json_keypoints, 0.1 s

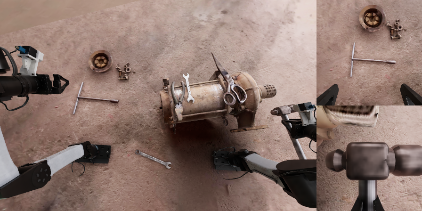R 189 -582 140, 47 9 -88, 25 -97 3, 14. L 277 427 313, 48 0 -88, 0 -100 0, 95. Camera 82 3 774, 25 3 -97, 5 -100 -2
{"right": {"points": [132.4, -593.0, 245.5, 185.0, -565.8, 139.8, 193.3, -598.3, 140.9]}, "left": {"points": [219.5, 426.7, 418.2, 276.9, 369.9, 312.6, 276.7, 484.5, 313.0]}}

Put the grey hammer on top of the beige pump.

{"right": {"points": [130.0, -572.1, 315.8, 200.9, -559.3, 219.3, 204.8, -578.8, 221.7]}, "left": {"points": [219.4, 426.6, 418.2, 276.8, 369.7, 312.6, 276.7, 484.3, 313.0]}}
